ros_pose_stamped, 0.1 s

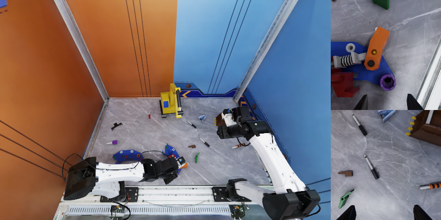R 267 -273 218, 47 6 -88, 14 -99 0, 68. L 102 8 68, 25 -49 -84, -89 -45 0, 48. Camera -128 55 874, 65 0 -76, 0 -100 0
right_pose: {position: {x: 0.2671, y: -0.2734, z: 0.2182}, orientation: {x: -0.968, y: -0.069, z: -0.242, w: 0.016}}
right_gripper: {position: 0.0679}
left_pose: {position: {x: 0.1020, y: 0.0084, z: 0.0677}, orientation: {x: 0.816, y: -0.501, z: 0.244, w: 0.151}}
left_gripper: {position: 0.0476}

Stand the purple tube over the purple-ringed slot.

right_pose: {position: {x: 0.2673, y: -0.2732, z: 0.2182}, orientation: {x: -0.967, y: -0.069, z: -0.243, w: 0.016}}
right_gripper: {position: 0.0685}
left_pose: {position: {x: 0.1026, y: 0.0170, z: 0.0677}, orientation: {x: 0.873, y: -0.398, z: 0.255, w: 0.117}}
